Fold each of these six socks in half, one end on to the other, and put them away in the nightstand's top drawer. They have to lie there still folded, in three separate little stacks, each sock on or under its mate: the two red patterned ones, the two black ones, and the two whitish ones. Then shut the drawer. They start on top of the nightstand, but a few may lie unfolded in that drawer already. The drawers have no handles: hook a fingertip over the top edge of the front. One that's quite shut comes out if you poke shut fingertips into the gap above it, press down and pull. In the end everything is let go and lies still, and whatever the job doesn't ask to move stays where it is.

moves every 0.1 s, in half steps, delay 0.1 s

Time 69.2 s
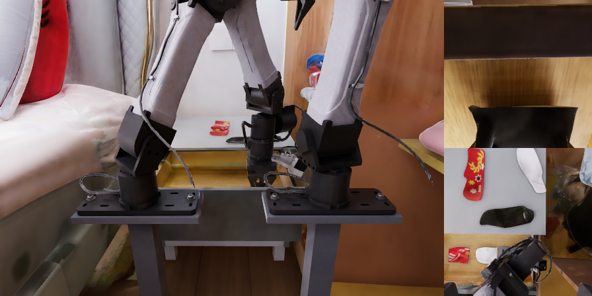C521 R532493419501588547600500497092 L523592404497600497495497400055

L519518509505498494500
L517514507505498494500
L515510508505498494500
L515510508505498494500
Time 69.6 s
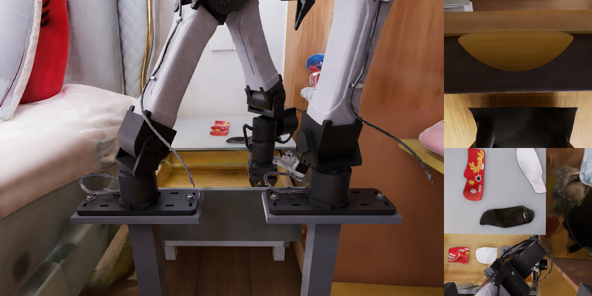C521 R532493419501588547600500497092 L524594405497600497495497400055

L513510507503498495500
L513510508503498495500
L510508505
L509506503
L507502502
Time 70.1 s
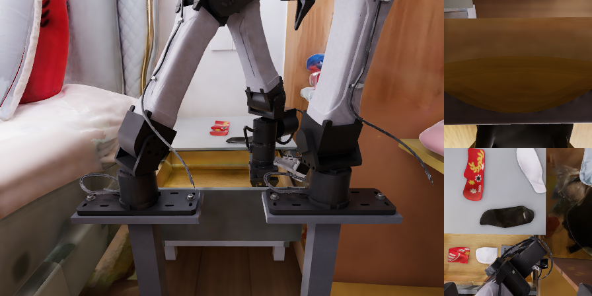C521 R532493419501588547600500497092 L525595405498600498496498400055

hold
hold
hold
hold
L499500498500500500523
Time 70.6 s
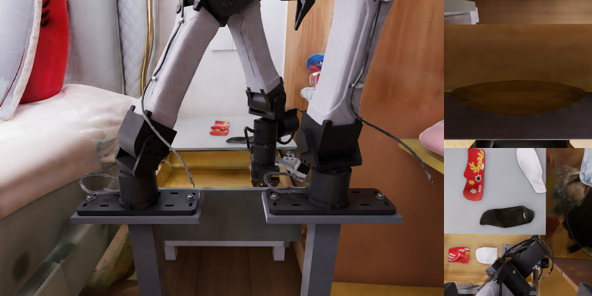C521 R532493419501588547600500497092 L525595406499600499496499400055

L499500498500500500523
L499500498500500500515
hold
hold
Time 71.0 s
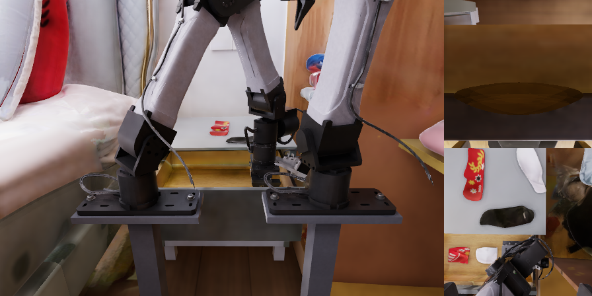C521 R532493419501588547600500497092 L525595406499600499496499400078

hold
L497470499
L497440499
L497432499
L489408499
L479398500
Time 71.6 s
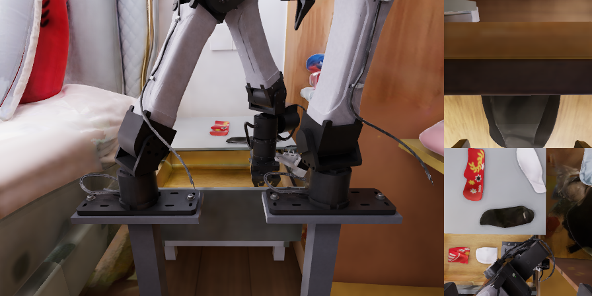C521 R532493419501588547600500497092 L526591406499600499496499400078

L465392496
L463412497
L444422496499488503514
L426430498502476499514
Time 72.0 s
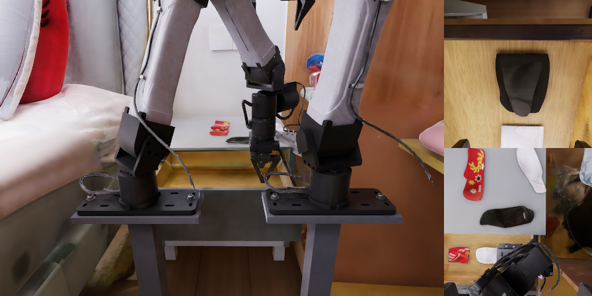C521 R532493419501588547600500497092 L525578406501600501496501400081

L419434496503472497508
L411436490503466497500
L411440490503462495500
L416448486501464497500
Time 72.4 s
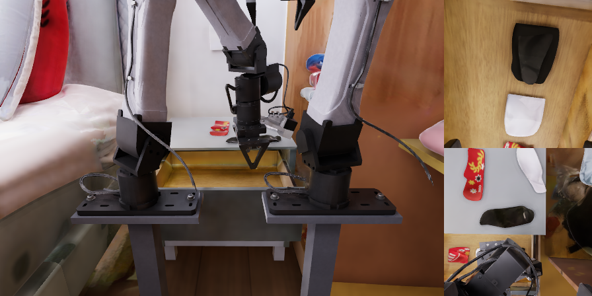C521 R532493419501588547600500497092 L516568408505600506510505401091

L417444488503462495500
L417442488503462495500
L418448486501464496500
L421444487501464496500
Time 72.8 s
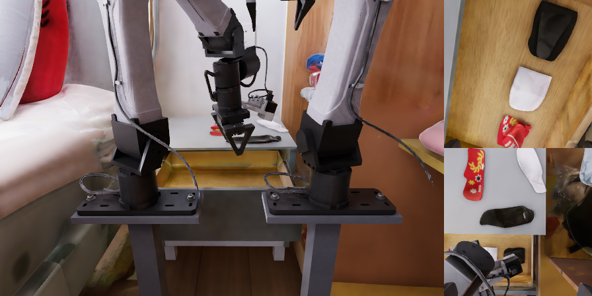C521 R532493419501588547600500497092 L506559409509599512529509405091

L422444485500462494500
L428448483498464494500
R488522516496500499486 L434446483500466494500
R475544533490500501486 L443446484500468492500
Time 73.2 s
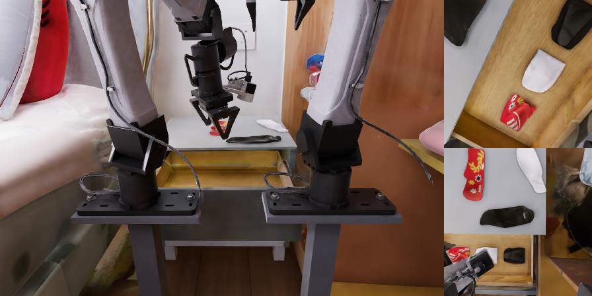C521 R532494419501588547600500497089 L495550411510598518546511412091

R465564549485502500492 L445438490501466491500
R468558546488502502500 L460446494501474491500
R466556546490504503500 L464438499503474491500
R467554548493506504500 L462436499505472490500
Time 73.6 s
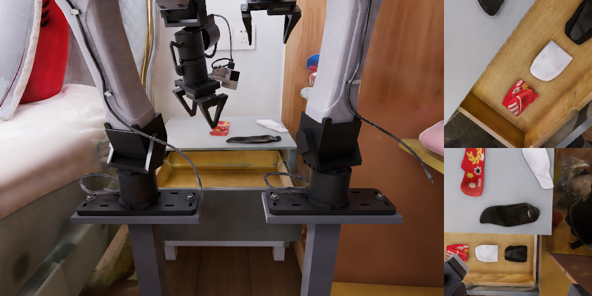C521 R529501425502592540600498499078 L488544411510597520559511420091

R458566555489506505500 L454426502507468489500
R466558544489504505500 L466438498508476491500
R463560543489504505500 L468438497505476490500
R461558543489504505500 L463436497505472490500
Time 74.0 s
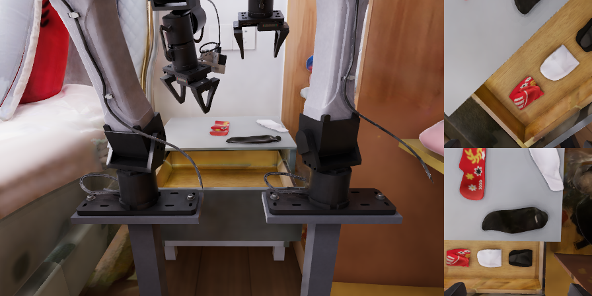C521 R525510431503594535600498498078 L483535413510596525570511429091

R453568550487504506500 L456424501507466489500
R461556542489504505500 L466436498508474491500
R459548544492504507500 L467438496507474489500
R457540549494504508500 L465438494507472489500
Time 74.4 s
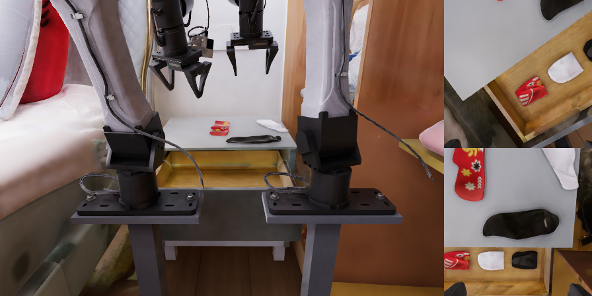C521 R520521437504596527600497498078 L478527415510595529579511440091

R451550557492504509500 L458426499509468489500
R459546544492504509500 L468438497510476491500
R458550540490504507500 L469438495507476489500
R455548543490506507500 L467438494507472489500
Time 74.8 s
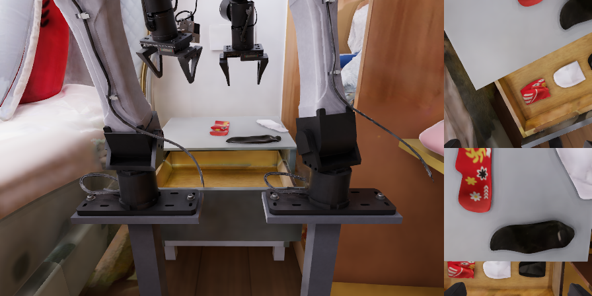C521 R516528444503597522600497497078 L472519417509594534587509452091

R449556551488506508500 L460426498509468489500
R459552536487504506500 L470442497508474491500
R461556531485504507500 L469448495505474490500
R458556534485504507500 L468448497503472489500
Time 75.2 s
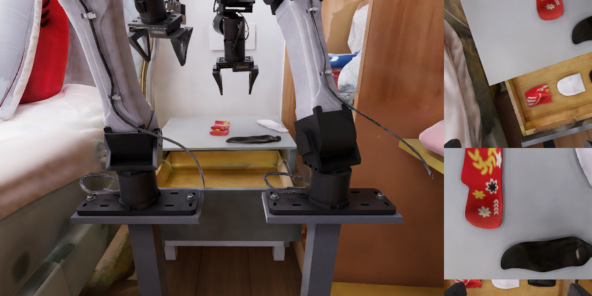C521 R511536452502598517600499496078 L467509419507591540593508465091

R454560540483504505500 L461440502505470488500
R462556525482504503500 L468448499505476490500
R469554510480504502500 L475458495503478491500
R477544499480504502500 L479464492501480491500
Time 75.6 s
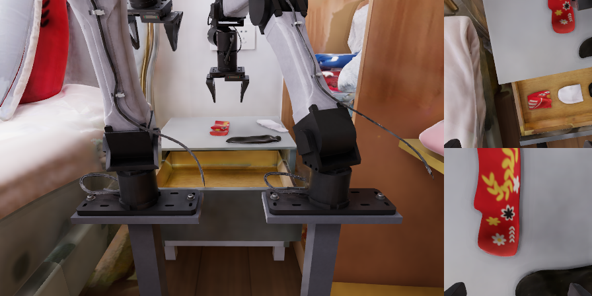C521 R505544461500599516600501496078 L462502421505590543597505478091

R477540501482504502500 L480464496504482492500
R480540496480504502500 L480468496504484492500
R482540489479504500500 L483472493503486495500
R483536484481502500500 L486476494503488495500
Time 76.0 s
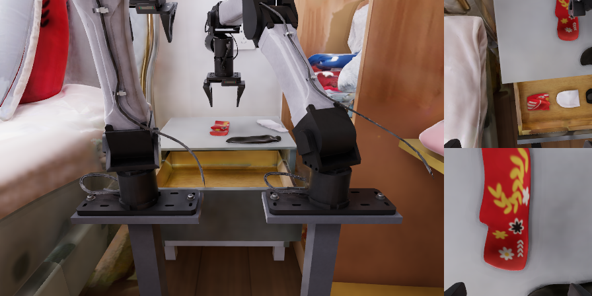C521 R502548465499599513600501495078 L459497421504589545599503486091

R486532481481502500500 L487478493503490495500
R486530481481502500500 L487478493503490495500
R487530485482504502500 L488478495503490497500
R488534483481504500500 L488478495505490496500
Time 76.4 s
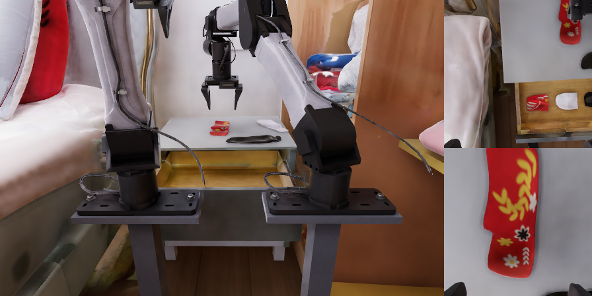C521 R500550467499599511600502495078 L457495422503589545599502490091

R491530478481504500500 L489482493503492497500
R494526475483504499500 L491484492503494497500
R496522472485502498500 L494488494
R496520472485502500500 L496490493
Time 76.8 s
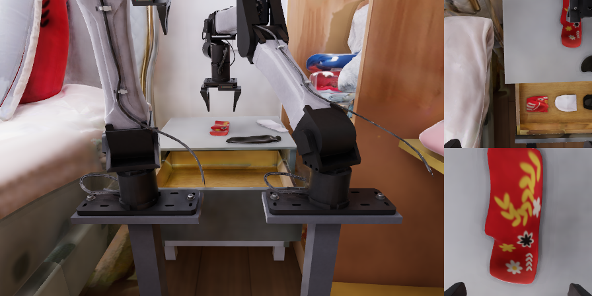C521 R500552468499600509600502495078 L457494422503589546600501492091

R494520475485502500500 L496490493
R496520474485502500500 L496490493
R497518476487502500500 L496490495
R497516482489502499500 L499490496
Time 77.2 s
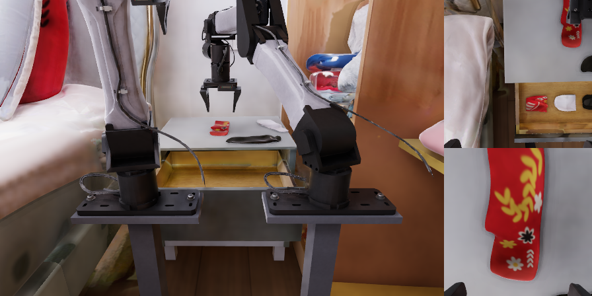C521 R499552466498600507600502494078 L456494421503589546600500493091

R498514488493502498500 L499492496
R502512493 L501496496
L501496497
L501496497
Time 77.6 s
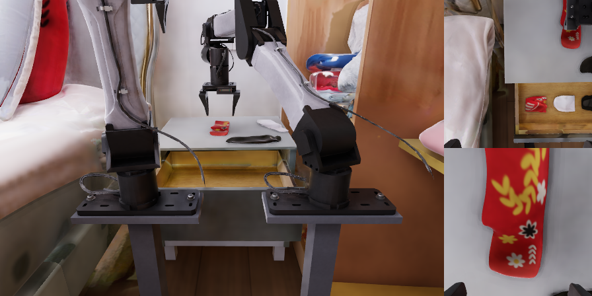C521 R499554464499600503600501494078 L456493421503589546600500494091

hold
L501496497
hold
R503496501
R501496502
R501494504
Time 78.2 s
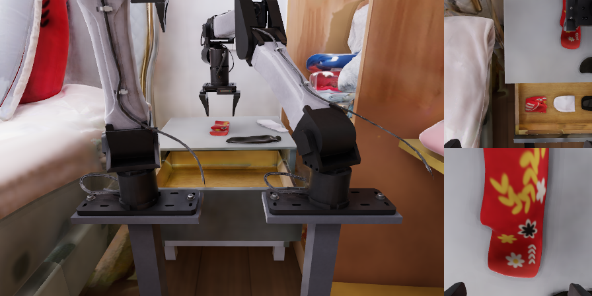C521 R499555464499600502600501493078 L456492421503588547600500494091

R499492504
R499492504
R499492504
R499492504
R499492504
R499492504
R499492504
R499492504
R495512506501500502500
R494528508
R492540507
R494540506497498499500
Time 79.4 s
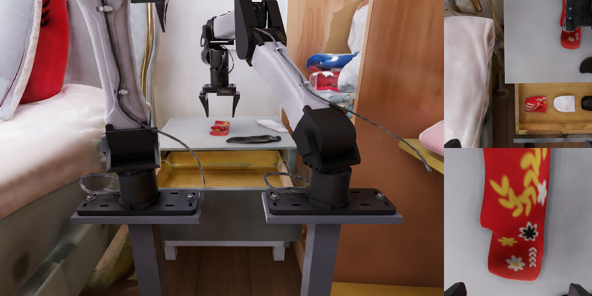C521 R499556464499600502600501493078 L456492421503588547600500494091

R494536506
R494536506
R494542506
R496546499493498498500
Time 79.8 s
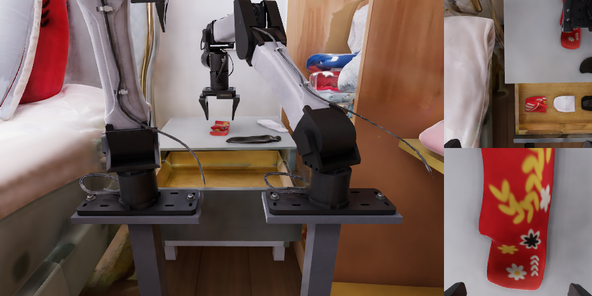C521 R499559465499600503600501493078 L456492421503588547600500494091

R496544499493498498500
R497548499493498498500
R497552499493498498500
R497548499493498498500
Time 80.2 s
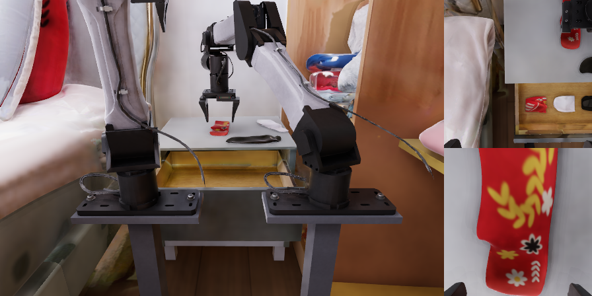C521 R498560465499600503600501493078 L456492421503588547600500494091

R498548494493498498500
R498546494493498498500
R498544492493498498500
R497534497493498498500
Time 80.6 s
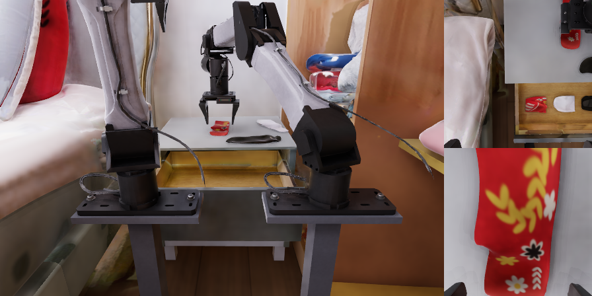C521 R498562465499600503600501493078 L456492421503588547600500494091

R497532497493498498500
R497528497493498498500
R499518496
hold
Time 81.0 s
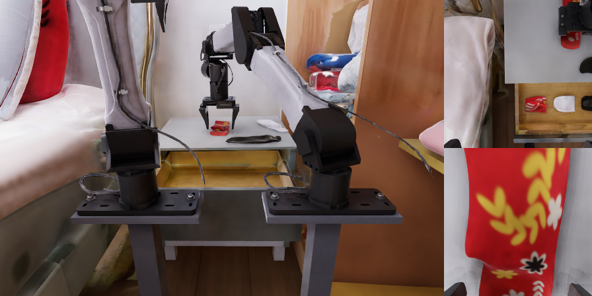C521 R498566465500600500600500493078 L456492421503588547600500494091

R497492499
R497492497
R500498494
R501500491
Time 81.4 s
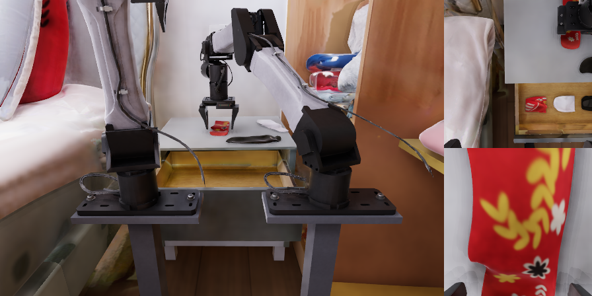C521 R498566466500600501600501493078 L456492421503588547600500494091

R502500493
R501500496
hold
hold
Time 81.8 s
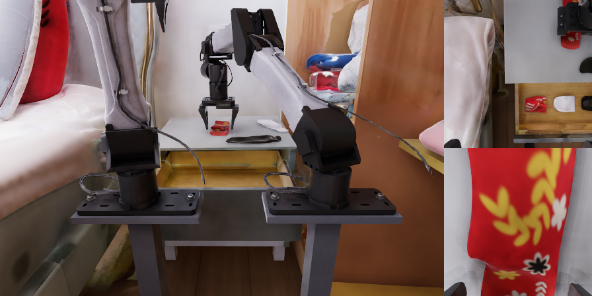C521 R498566465500600500600500494078 L456492421503588547600500494091

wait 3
R502506499
R502512499
R501518497
R502520499
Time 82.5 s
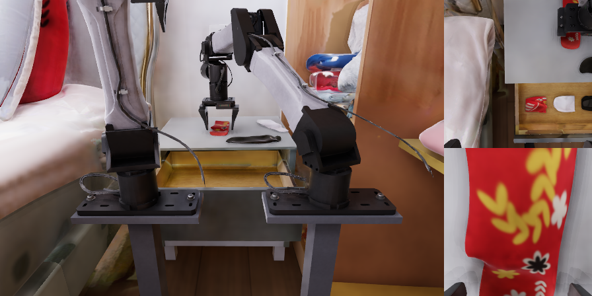C521 R498567464500600499600500494078 L456492421503588547600500494091

R499514504505500503495
R499508509507500502495
R499508509507500502493
R499506509504500501493
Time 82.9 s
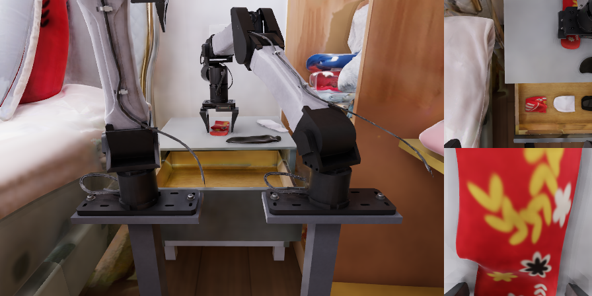C521 R498568463500600498600500494073 L456492421503588547600500494091

R499506509504500501493
R499506509504500501493
R499506509504500501493
R499506504503500501493
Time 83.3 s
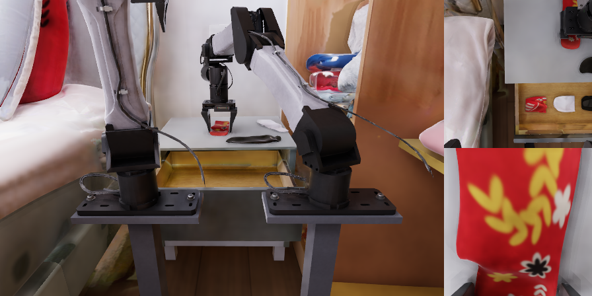C521 R498568463500600499600500494063 L456492421503588547600500494091

R501506504503500501493
R501506502502500499493
R501506502502500499493
R501506502500500500493
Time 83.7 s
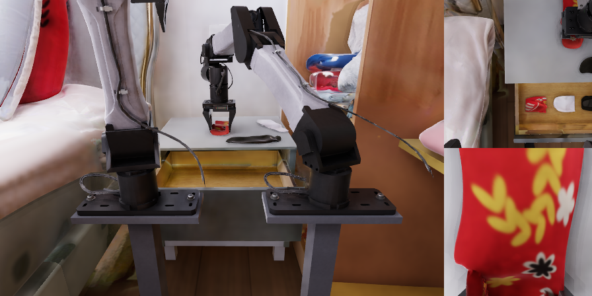C521 R498568464500600499600500494056 L456492421503588547600500494091

R501506502500500500495
R499506503500500500495
R499506504500500500506
R499506503
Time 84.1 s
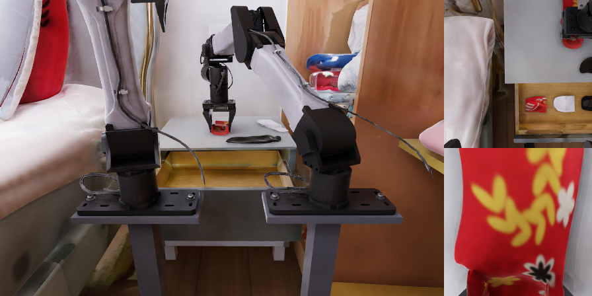C521 R499568464500600499600500494055 L456492421503588547600500494091

R499506503
R499506503
R499506503
R501506502
R499506503
R499506503
R501480502
R499456503
R499414504507500502500
R503376495508500504500
R506366479509484503500
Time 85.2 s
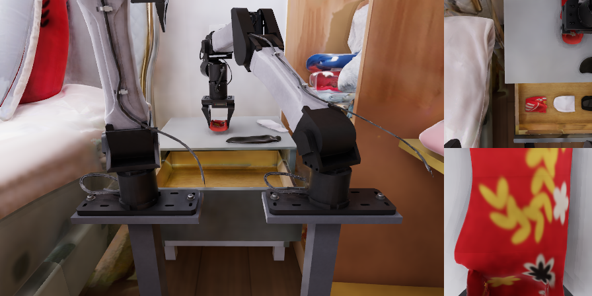C521 R497564467499600503600501494055 L456492421503588547600500494091

R506356473514468504500
R508360451511456503500
R506364433509448501500
R504392413499444498500
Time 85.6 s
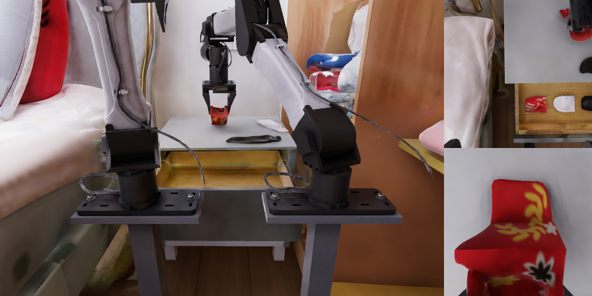C521 R498551464497600507600502508055 L456492421503588547600500494091

R503418401492442496500
R504442392492442496500
R505452389495442497500
R505450396503444501500
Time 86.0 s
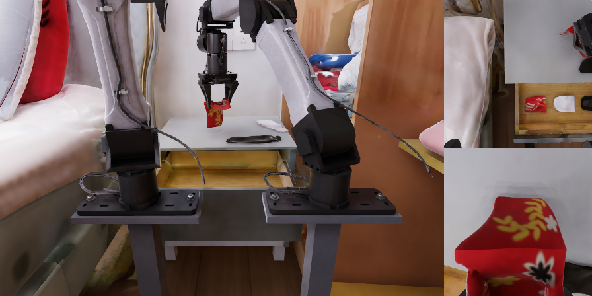C521 R498546450499600500594501535055 L456492421503588547600500494091

R498444413511444507500
R496446420513444508500
R496452420513444508500
R496462420511444507500
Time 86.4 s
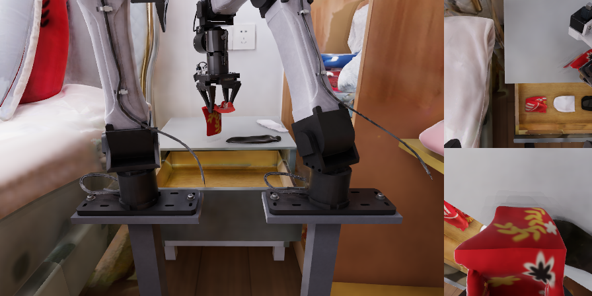C521 R499544433501600496580501560055 L456492421503588547600500494091

R497472417511444507500
R497488421509444508500
R498502425509446508500
R496520440509446508500
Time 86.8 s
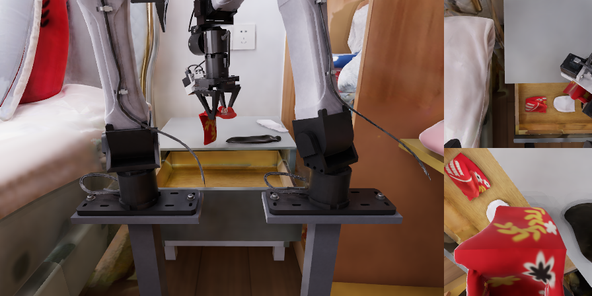C521 R499545419502600496560502580055 L456492421503588547600500494091

R494534454509446510500
R494544473511444509500
R491550484512444511500
R487524500512460511500
